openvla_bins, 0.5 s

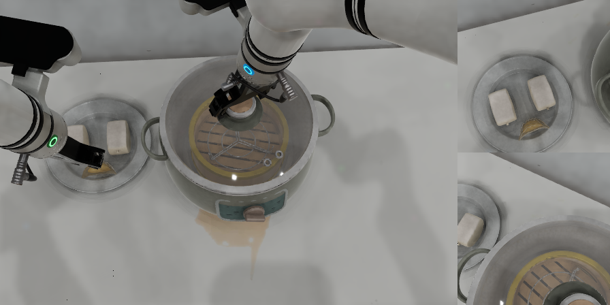R 17 -75 700, -14 21 97, 87 -44 22, 62. L -202 10 679, 6 18 98, 98 20 -10, 21. Camera 796, 0 -44 -90

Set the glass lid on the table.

127 129 128 127 128 128 90 128 128 128 128 128 128 82
